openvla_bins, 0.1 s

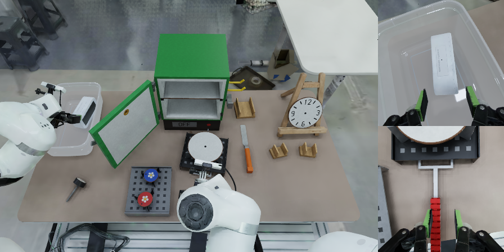R 45 233 805, 10 18 98, 98 14 -13, 40. L -465 -39 952, 13 -7 99, 97 20 -12, 65. Camera 867, -1 -56 -83

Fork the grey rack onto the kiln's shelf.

126 129 129 129 127 129 117 128 128 128 128 128 128 192
